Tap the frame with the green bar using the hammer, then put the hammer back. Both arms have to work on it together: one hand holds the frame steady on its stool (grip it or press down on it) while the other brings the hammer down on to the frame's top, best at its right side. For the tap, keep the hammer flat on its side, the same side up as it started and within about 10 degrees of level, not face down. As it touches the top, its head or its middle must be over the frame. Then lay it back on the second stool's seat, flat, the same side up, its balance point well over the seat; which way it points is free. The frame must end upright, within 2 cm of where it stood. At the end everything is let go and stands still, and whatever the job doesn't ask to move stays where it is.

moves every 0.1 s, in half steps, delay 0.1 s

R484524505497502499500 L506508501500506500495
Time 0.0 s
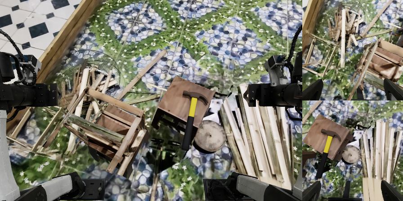C563 R590639327498589546600501503094 L413636326498588548600501502094

R469550510496506500500 L510516505498510501495
R462558515496508500500 L513520506497514499500
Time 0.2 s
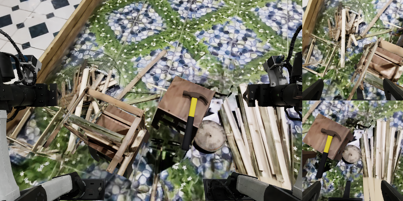C563 R589642327497590544600502503094 L413636326498588548600501502091

R464552518502514499493 L518520510500516500493
R467544523507518496493 L521520510500520500493
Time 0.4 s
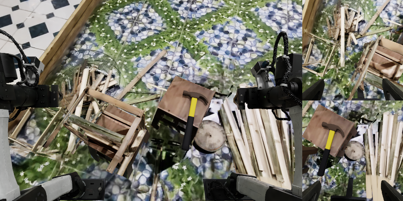C563 R584649327495592539600504503093 L413638326499589546600501500088

R472540523507518496500 L524518511502520499500
R471542525507520496495 L526516512502522499493
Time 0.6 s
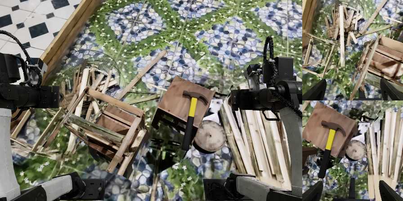C563 R581654328496593537600503502088 L414640327500589545600502497083

R470546528508520497500 L527516513502522496494
R471548525507518496500 L528516511502522496500
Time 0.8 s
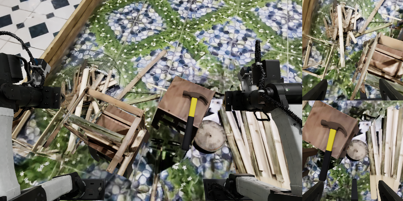C563 R577659329498593536600503499085 L415642327501590544600502493079

R469552526505518497500 L526518512502522496494
R468554532505520497500 L528520511502522496494
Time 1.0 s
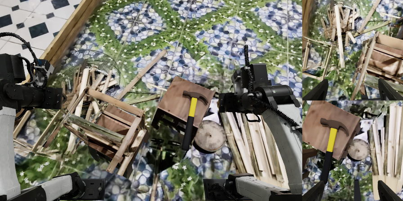C563 R574664329499594535600502497084 L416644328503590544599502489076

R470556531503520498500 L528518511502522496500
R468562532501520497493 L529518512502522496493
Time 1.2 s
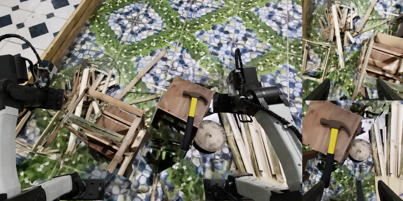C563 R571669330500594535600502495084 L417646328504590543599502485072

R465562531501520497493 L529516512502522496493
R467558530502518496500 L528516511501522494500
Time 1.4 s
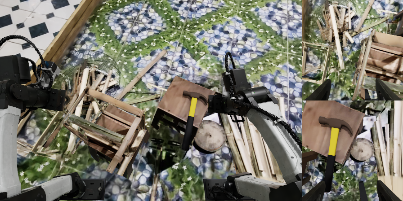C563 R567674332501594533600502492079 L418647329506590542598502482067

R466560529502518496495 L528520511500522496494
R466564529502518496495 L529524512500522496494
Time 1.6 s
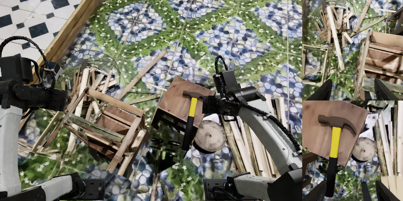C563 R564679333502595531599501489077 L419648329507590542597502478064

R468560528501516497500 L531524511498522494500
R465564527501516497500 L529526512498522494493
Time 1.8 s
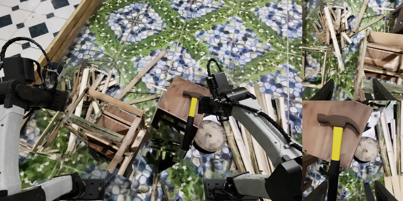C563 R560685334503595530599501487074 L420650329509591541597502474060

R467562526501516497500 L529524512498522494493
R467558523501516497500 L528524511498522494500
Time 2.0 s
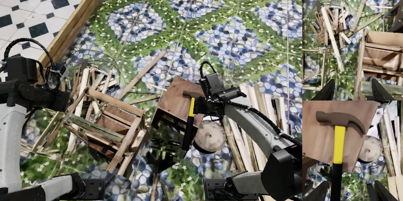C563 R557690336504596528599501485074 L421652330511591540595502470056

R481540519502514496500 L524516508498518494500
R486532516502514496492 L523514507500516496494
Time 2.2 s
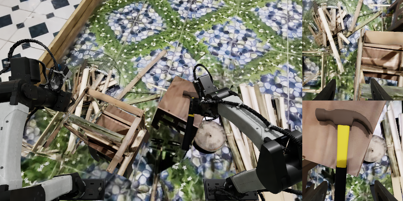C563 R554695337504596527598501482074 L422653331512591539594502467054

R488530515502512496492 L523512507500514496494
R489532512501510494500 L523514507498514494500
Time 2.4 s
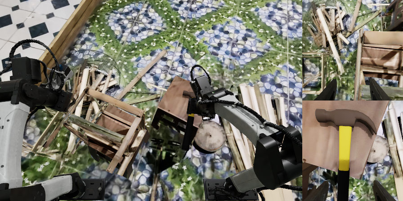C563 R553697338504596527598501480068 L423654331513591539594502465050

R489532509501508494500 L520514506498512494500
R494524509501508494500 L519514504498512494500
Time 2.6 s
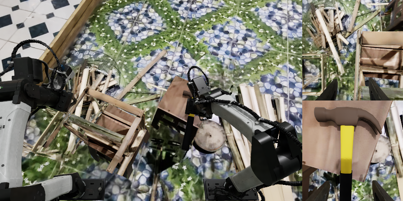C563 R551700339505596526598501479067 L424654331513591538593502463048

R495520508501506494500 L520512502498512494500
R497520507500506493500 L520510502498512494500
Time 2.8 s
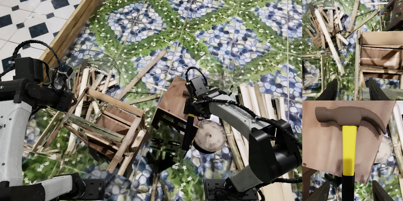C563 R550701339505596526597502478067 L424655332514591538592502462048

R496520505500506493500 L520510502498510494500
R496520505500506493500 L521512503498510494500
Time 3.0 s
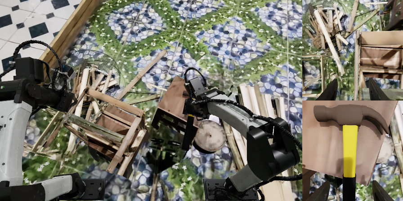C563 R549703339505596526597501477067 L424655332514591538592502461048

R497514507501506494500 L518512503498510494500
R502508506501504494500 L518510503498508494500
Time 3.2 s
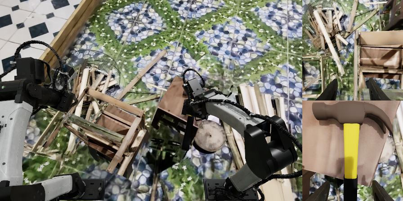C563 R548704339505597525597501476067 L424656332514592538592502460048

R504504507501504494500 L515508502498508494500
R506502506503504493500 L515506502498508494500
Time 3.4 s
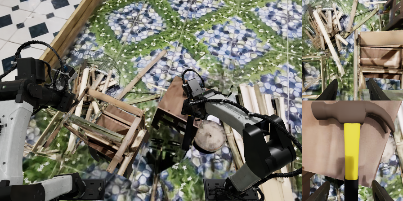C563 R548704339505597525597501476067 L425656332515592538591502459048

R506502506501504494500 L514506500497506492500
R506502506501504494500 L514506500497506492500
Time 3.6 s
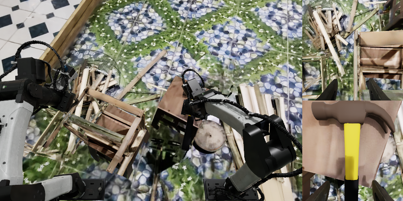C563 R548705339505597525597501476067 L425656332515592537591502459048

R505502504 L513504499498506494500
R502498503 L509502499
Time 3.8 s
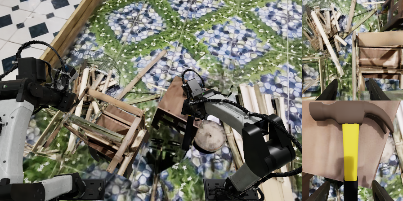C563 R549705340507597525597500475067 L426657332517591537591500458048

R500494504 L506502498
R498494504
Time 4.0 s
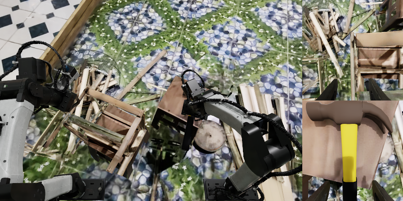C563 R549705340508596525597499474067 L426657332518591537590499457048

R499496503
hold
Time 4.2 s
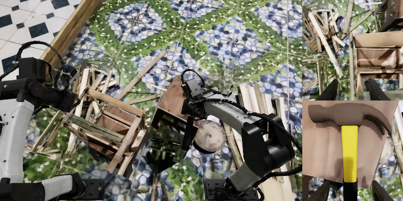C563 R549705340508596526597499474067 L427657332519591536590499456048

hold
hold
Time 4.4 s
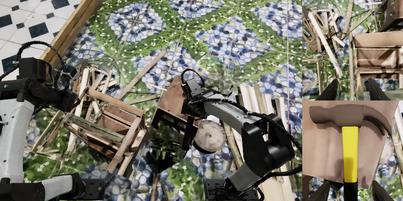C563 R549705340508596526597499474067 L427657332519591536590499456048

R498516497499498498484 L502518503500498500480
R497530495500498500484 L504534507500500500480
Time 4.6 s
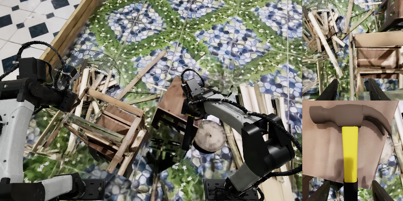C563 R549705340508596526597499474063 L427657332519591536590499456044

R497538495500498500492 L504538510500500500490
R498542494 L502526515
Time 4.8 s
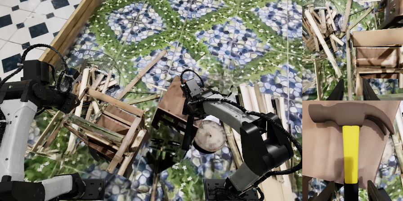C563 R548706340508596526597499475051 L427661331520592534589497455029

R500540493 L500516519507498503500
R500534493 L501514516506496501500
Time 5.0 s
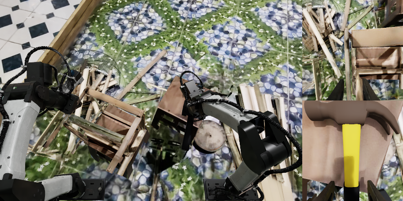C563 R548709340508596526597498475051 L428664332520592534589497455029

R500530493 L499514513506496501500
R500528493 L496514512506496501500
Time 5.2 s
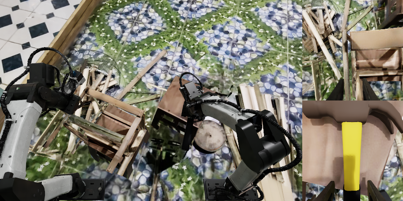C563 R548710340508596526597499475051 L428665333520592534589498454029

R499530491 L496512512504494502500
R501530490 L497510514506496501500
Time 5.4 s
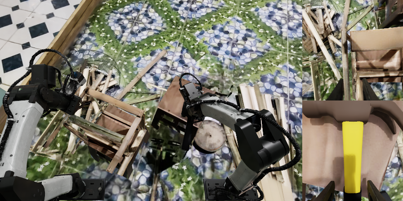C563 R548712340508596526597499475051 L428667333520592534589498454029

R502524492 L498504511504494502500
R504518491 L495502508503494501500
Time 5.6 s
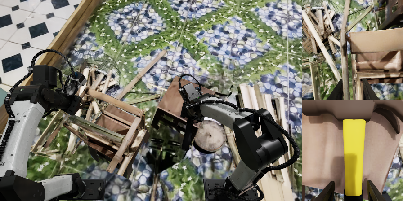C563 R547713340508596526597499475051 L429668333520592534589498454029

R505514492 L495496508503494501500
R504514491 L493498507503494501500
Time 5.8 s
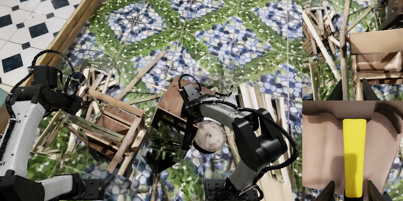C563 R547713340508596527597499475051 L429668334520592535588498453029

R505514490 L493498504501494502500
R505514490 L493498504501494502500
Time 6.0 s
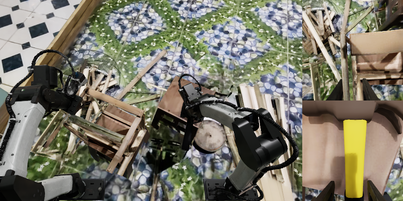C563 R547713340508596527597499475051 L429668334520591535589498454029

R506512491 L492498503
R502506496 L494498502
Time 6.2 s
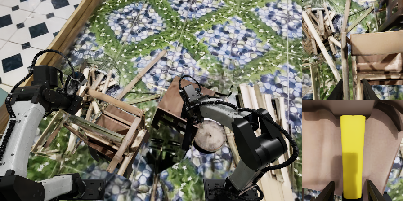C563 R548715339508596526597499475051 L429668334520591535589498454029

L494498502
L494498502
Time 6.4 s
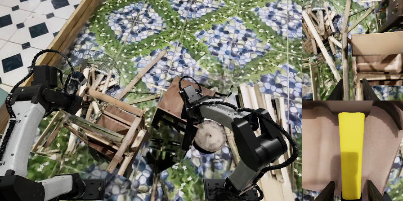C563 R548715339508596526597499475051 L429668334520591536589498455029

L496498500
hold
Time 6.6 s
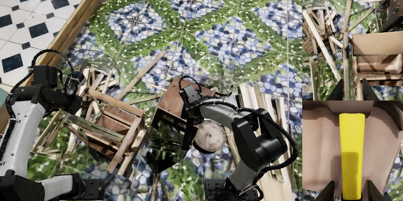C563 R548715339508596526597499475051 L429668334519591536590498456029

hold
hold
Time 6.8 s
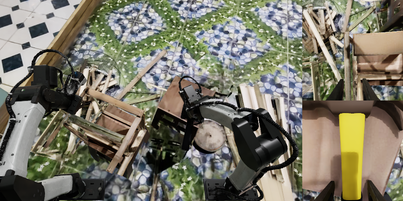C563 R548715339508596526597499475051 L428668334519591536590499456029

hold
R502500499499500498460 L500498500500500500472
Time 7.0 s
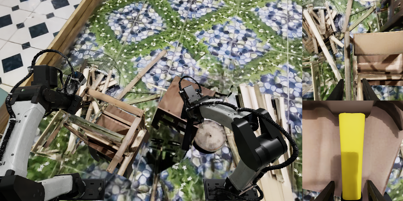C563 R548715339508596526597499475051 L428668334519592536590499456029

R500500500499500498460 L500498500500500500472
R500500500500500500468 L500498500502500499490
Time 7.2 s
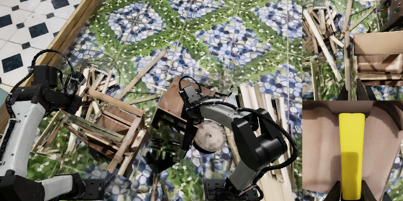C563 R548715339508596526597499475031 L428668334518592536590499456009

R499500498500500500471 L500498500502500499494
R499500498500500500471 L502498499500500500494
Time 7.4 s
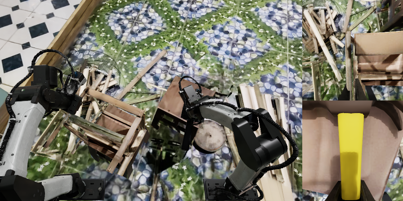C563 R548715339508596526597499475030 L428668334518592536590499456007

R499500498500500500471 L503498501500502500494
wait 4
R500484500
R500470500
R500446500500496500490
R497422502501492502490
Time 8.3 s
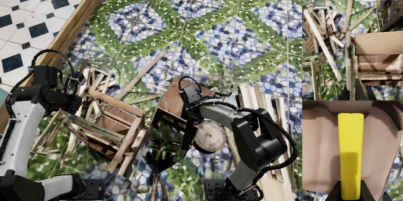C563 R548715339508596526597498475030 L428668334518592536590499456007

R496392500501476502490
R490366504505462504490
